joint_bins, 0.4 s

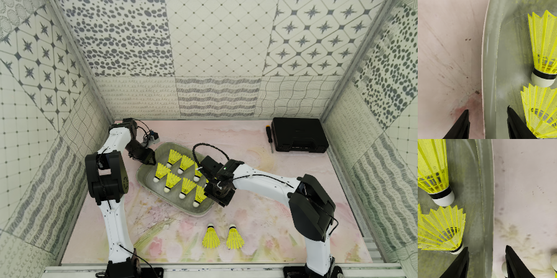R joints 51 113 88 -52 -2 82, 263 23 59, 9 17 -98, -50 -84 -19, 41. L joints 8 131 109 -65 18 37, 457 316 35, 7 -31 -95, -50 -83 24, 42. Camera -104 49 878, 64 0 -77, -1 -100 0

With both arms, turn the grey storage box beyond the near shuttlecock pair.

128 130 125 134 129 129 0 128 127 126 129 127 127 0
